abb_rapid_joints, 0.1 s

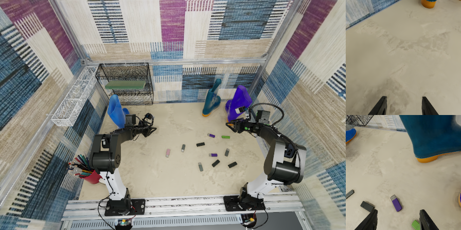R joints -20 94 60 -16 -53 -24, 410 -310 159, 62 62 -48, 54 -78 -31, 51. L joints -2 108 59 5 40 31, 451 180 87, 52 -67 -53, -78 -62 2, 41. Camera -120 53 896, 64 -1 -77, -3 -100 -1
T_ROB_R: MoveAbsJ [-20.1,93.8,59.7,-16.4,-53.0,-24.5], vmax, fine, tool0;
T_ROB_R: g_MoveTo 50.7;
T_ROB_L: MoveAbsJ [-2.3,107.9,59.3,5.2,40.4,31.3], vmax, fine, tool0;
T_ROB_L: g_MoveTo 40.7;

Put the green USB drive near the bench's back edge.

T_ROB_R: MoveAbsJ [-22.4,104.6,68.2,-33.7,-59.5,-54.0], vmax, fine, tool0;
T_ROB_R: g_MoveTo 49.7;
T_ROB_L: MoveAbsJ [-3.8,117.5,76.0,-14.5,49.6,47.3], vmax, fine, tool0;
T_ROB_L: g_MoveTo 39.8;
